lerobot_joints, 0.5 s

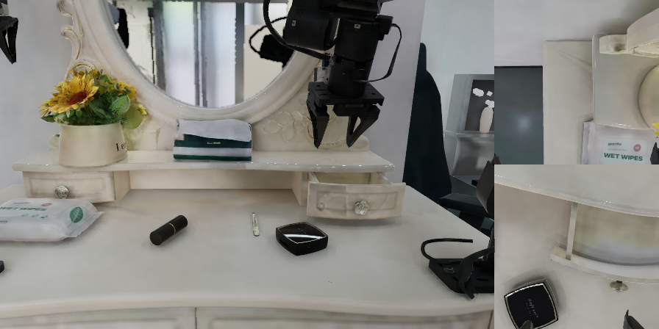R joints 66 78 69 -71 19 57, 156 -185 165, 36 2 -93, 12 -99 2, 52. L joints 12 78 99 -86 6 11, 273 445 297, 44 0 -90, 1 -100 0, 92. Camera -414 -22 269, 97 -3 -25, -3 -100 1
{"right_j1.pos": 65.7, "right_j2.pos": 78.5, "right_j3.pos": 69.2, "right_j4.pos": -70.9, "right_j5.pos": 19.3, "right_j6.pos": 57.4, "right_grip.pos": 57, "left_j1.pos": 12.5, "left_j2.pos": 78.1, "left_j3.pos": 98.9, "left_j4.pos": -85.8, "left_j5.pos": 5.7, "left_j6.pos": 11.3, "left_grip.pos": 100}

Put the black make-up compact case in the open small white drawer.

{"right_j1.pos": 89.9, "right_j2.pos": 71.4, "right_j3.pos": 47.7, "right_j4.pos": -54.7, "right_j5.pos": 35.4, "right_j6.pos": 70.3, "right_grip.pos": 100, "left_j1.pos": 12.5, "left_j2.pos": 78.1, "left_j3.pos": 98.9, "left_j4.pos": -85.8, "left_j5.pos": 5.7, "left_j6.pos": 11.3, "left_grip.pos": 100}
